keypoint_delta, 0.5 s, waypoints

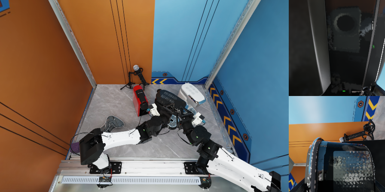R 202 606 373, -27 0 96, -2 100 -1, 82. L 158 605 390, 63 2 78, 4 -100 -1, 86. Camera 896, -1 78 63, 100 1 0

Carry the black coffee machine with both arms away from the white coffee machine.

R446478445503526497512446507 L438480454514524480525444484
